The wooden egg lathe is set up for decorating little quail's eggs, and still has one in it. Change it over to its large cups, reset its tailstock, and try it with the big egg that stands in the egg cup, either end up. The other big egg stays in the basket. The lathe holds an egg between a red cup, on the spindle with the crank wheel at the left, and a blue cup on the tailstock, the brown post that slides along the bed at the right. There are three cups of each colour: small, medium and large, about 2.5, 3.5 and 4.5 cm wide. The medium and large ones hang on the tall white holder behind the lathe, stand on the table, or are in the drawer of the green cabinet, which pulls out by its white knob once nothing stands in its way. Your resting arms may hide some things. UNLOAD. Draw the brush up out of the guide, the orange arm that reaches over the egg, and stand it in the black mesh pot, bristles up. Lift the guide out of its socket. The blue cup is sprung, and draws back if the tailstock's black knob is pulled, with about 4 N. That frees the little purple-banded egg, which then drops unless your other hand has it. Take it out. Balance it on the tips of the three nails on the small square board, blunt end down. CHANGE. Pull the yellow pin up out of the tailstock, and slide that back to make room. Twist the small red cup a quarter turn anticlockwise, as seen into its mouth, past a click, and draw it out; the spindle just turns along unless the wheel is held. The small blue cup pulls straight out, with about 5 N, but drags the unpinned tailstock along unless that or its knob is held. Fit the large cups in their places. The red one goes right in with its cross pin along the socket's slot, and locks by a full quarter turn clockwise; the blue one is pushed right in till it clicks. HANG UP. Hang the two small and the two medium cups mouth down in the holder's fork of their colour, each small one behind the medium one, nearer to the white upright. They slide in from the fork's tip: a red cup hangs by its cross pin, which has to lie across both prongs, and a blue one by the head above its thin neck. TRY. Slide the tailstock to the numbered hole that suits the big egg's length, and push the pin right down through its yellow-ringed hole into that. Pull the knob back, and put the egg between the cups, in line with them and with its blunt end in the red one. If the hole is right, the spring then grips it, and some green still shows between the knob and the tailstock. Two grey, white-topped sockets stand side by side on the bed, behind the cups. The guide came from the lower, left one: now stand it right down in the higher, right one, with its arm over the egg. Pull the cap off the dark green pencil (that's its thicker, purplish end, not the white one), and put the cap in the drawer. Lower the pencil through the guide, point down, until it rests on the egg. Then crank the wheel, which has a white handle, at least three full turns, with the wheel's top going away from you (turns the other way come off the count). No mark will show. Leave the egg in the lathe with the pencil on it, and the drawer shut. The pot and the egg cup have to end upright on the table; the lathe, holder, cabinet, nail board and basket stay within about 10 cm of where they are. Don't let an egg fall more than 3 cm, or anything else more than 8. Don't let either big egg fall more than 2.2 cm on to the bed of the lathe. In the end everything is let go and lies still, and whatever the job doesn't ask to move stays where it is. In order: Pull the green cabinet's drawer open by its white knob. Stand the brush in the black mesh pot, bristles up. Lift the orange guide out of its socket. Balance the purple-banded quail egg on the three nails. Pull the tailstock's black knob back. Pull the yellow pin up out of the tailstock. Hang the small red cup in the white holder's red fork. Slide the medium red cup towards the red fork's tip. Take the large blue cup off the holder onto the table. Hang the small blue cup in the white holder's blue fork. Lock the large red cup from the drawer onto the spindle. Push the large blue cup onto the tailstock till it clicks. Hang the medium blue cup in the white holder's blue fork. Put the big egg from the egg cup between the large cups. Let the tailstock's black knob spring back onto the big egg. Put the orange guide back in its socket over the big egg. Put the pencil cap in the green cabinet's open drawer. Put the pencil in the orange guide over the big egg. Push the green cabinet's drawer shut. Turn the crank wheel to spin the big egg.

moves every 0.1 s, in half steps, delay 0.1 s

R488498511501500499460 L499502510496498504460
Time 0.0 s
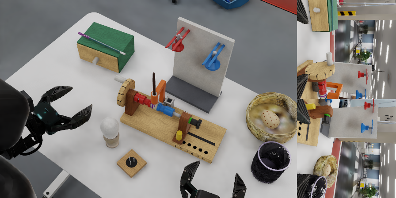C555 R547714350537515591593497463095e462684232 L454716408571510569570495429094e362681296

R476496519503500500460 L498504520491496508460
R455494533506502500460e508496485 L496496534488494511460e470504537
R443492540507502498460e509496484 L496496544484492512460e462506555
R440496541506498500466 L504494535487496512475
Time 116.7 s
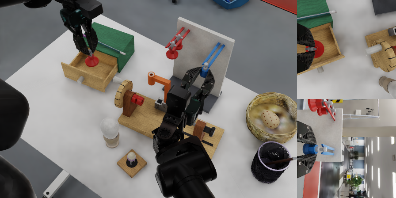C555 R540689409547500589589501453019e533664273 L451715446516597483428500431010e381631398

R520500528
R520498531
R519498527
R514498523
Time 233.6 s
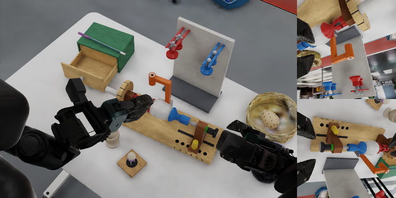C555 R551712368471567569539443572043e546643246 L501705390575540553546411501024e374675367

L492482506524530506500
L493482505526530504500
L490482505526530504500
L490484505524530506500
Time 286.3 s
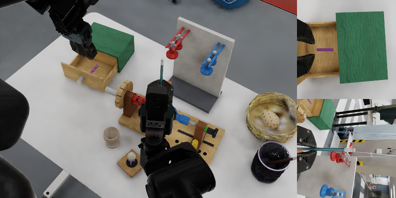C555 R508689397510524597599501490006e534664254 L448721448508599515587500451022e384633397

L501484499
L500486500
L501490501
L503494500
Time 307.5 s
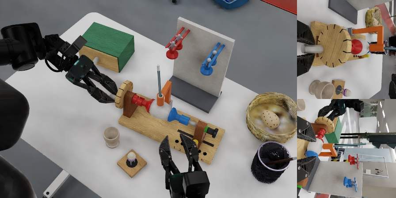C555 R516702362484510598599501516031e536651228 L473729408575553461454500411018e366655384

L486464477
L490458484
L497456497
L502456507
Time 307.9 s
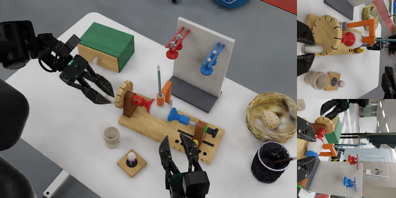C555 R516702362484510598599501516031e536651228 L471723405576552461454500411018e360652384

L510458519
L515460529
L518470540
L521482545
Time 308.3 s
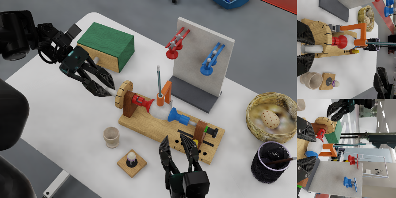C555 R516702362484510598599501516031e536651228 L473716409575552460453500412018e361650386

L521500545
L521512543
L516526536
L513534528
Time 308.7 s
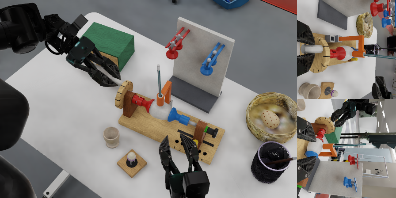C555 R516702362484510598599501516031e536651228 L478718418576552461454500411018e370653387

L505524515
L502524507
L500526503
L500528503
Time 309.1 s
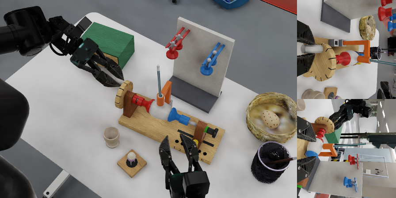C555 R516702362484510598599501516031e536651228 L478722420576552461454500411018e374655387

L499520501
L497516497
L497514495
L495516493
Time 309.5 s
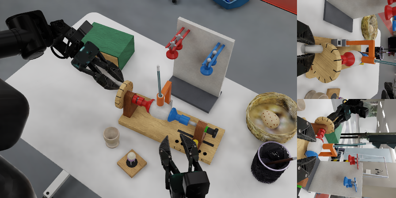C555 R516702362484510598599501516031e536651228 L478725419576552461454501411018e376656386

L494518492
L494520492
L494518492
L495512493
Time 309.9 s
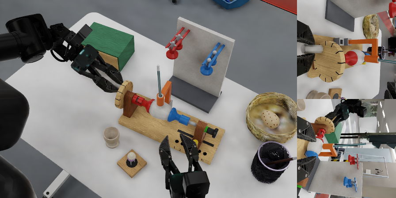C555 R516702362484510598599501516031e536651228 L478728418576552461454500411018e377657386

L497506497
L499504499
hold
hold
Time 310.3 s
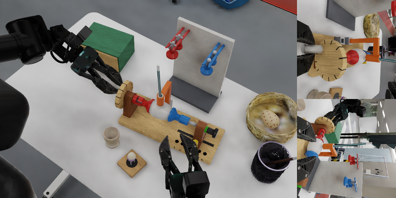C555 R516702362484510598599501516031e536651228 L477728418576552461454500411018e376658386

hold
L499502499501500501519
L500502500500500500519
L500500500500500500517
L504496498499500499507
L505494497
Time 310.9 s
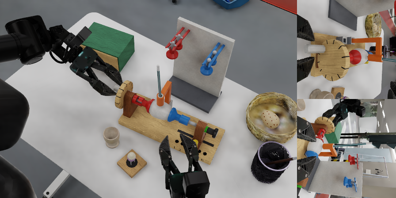C555 R516702362484510598599501516031e536651228 L477729418575553461454500411035e376658386

L503496500
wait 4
L495494503
L488490508
L473478516
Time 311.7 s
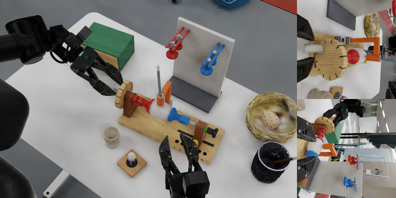C555 R516702362484510598599501516031e536651228 L476727418575552460454500411035e375657386

L462468522
L456456525
L458450524
L469456518
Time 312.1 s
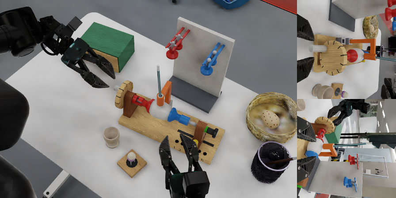C555 R516702362484510598599501516031e536651228 L468719423576552461454500411035e369653387

L478466513
L489482504
L495492503
hold
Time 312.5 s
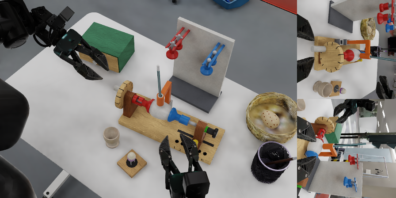C555 R516702362484510598599501516031e536651228 L466715423576552461454500411035e366651387

hold
hold
hold
hold
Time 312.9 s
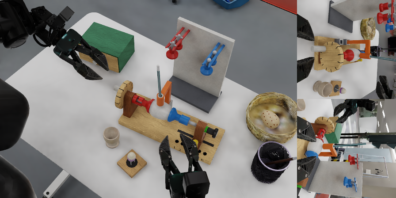C555 R516702362484510598599501516031e536651228 L466715424576552461454500411035e366650387

hold
hold
hold
hold
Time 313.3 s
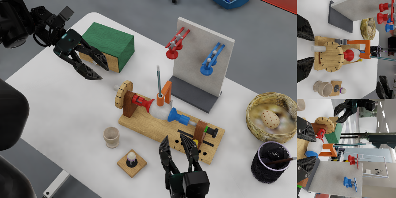C555 R516702362484510598599501516031e536651228 L466715424576552461454500411035e365650387

hold
hold
hold
hold
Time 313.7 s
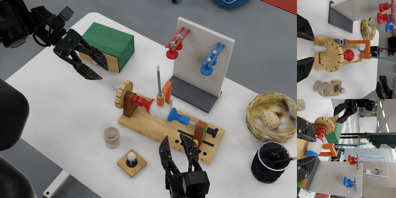C555 R516702362484510598599501516031e536651228 L466715424576552461454500411035e365650387

done
